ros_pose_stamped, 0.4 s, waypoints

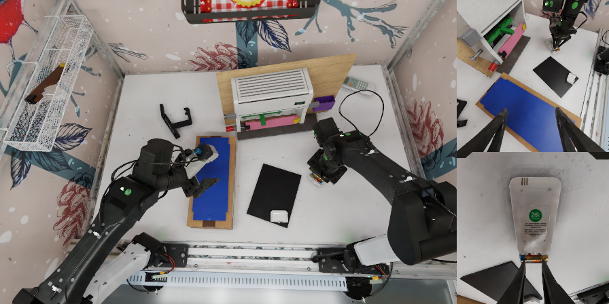R 264 -230 39, 1 0 -100, -68 -74 0, 23. L 224 116 199, 39 -66 -64, -86 -50 0, 71. Camera 0 5 853, 39 8 -92, 3 -100 -8
right_pose: {position: {x: 0.2641, y: -0.2295, z: 0.0387}, orientation: {x: 0.932, y: -0.363, z: 0.004, w: 0.000}}
right_gripper: {position: 0.0228}
left_pose: {position: {x: 0.2239, y: 0.1158, z: 0.1994}, orientation: {x: 0.785, y: -0.451, z: 0.368, w: 0.211}}
left_gripper: {position: 0.0708}

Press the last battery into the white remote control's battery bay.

right_pose: {position: {x: 0.2629, y: -0.2299, z: 0.0259}, orientation: {x: 0.932, y: -0.363, z: 0.003, w: 0.001}}
right_gripper: {position: 0.0217}
left_pose: {position: {x: 0.2239, y: 0.1158, z: 0.1993}, orientation: {x: 0.786, y: -0.451, z: 0.368, w: 0.211}}
left_gripper: {position: 0.0718}
